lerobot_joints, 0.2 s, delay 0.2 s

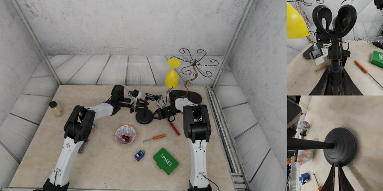R joints 7 135 95 -40 -51 -23, 450 -125 31, 4 79 -62, 58 -52 -63, 9. L joints -24 145 104 23 69 18, 469 -82 122, -8 -99 -11, -100 9 -2, 24. Camera -131 -80 895, 66 2 -75, 2 -100 -1
{"right_j1.pos": 6.7, "right_j2.pos": 134.5, "right_j3.pos": 95.1, "right_j4.pos": -40.1, "right_j5.pos": -50.8, "right_j6.pos": -23.2, "right_grip.pos": 9, "left_j1.pos": -24.3, "left_j2.pos": 145.5, "left_j3.pos": 103.7, "left_j4.pos": 23.2, "left_j5.pos": 69.2, "left_j6.pos": 17.9, "left_grip.pos": 25}

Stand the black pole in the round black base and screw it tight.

{"right_j1.pos": 7.1, "right_j2.pos": 137.4, "right_j3.pos": 94.6, "right_j4.pos": -40.4, "right_j5.pos": -48.7, "right_j6.pos": -23.0, "right_grip.pos": 9, "left_j1.pos": -24.4, "left_j2.pos": 145.7, "left_j3.pos": 105.1, "left_j4.pos": 16.7, "left_j5.pos": 74.3, "left_j6.pos": 20.9, "left_grip.pos": 11}
